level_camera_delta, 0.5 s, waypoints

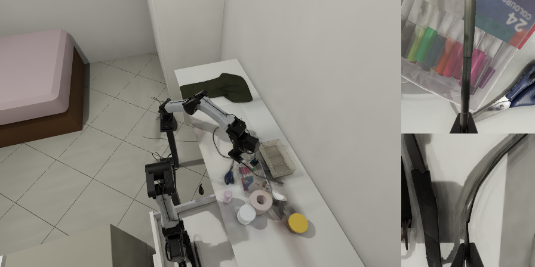R -101 1130 104, 6 98 -20, -96 0 -28, 7. L 210 1011 500, 16 97 -20, -76 0 -65, 5. Camera 1061, 0 83 56, 100 0 0

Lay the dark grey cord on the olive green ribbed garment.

R499459502501500500525 L506430510487504489496
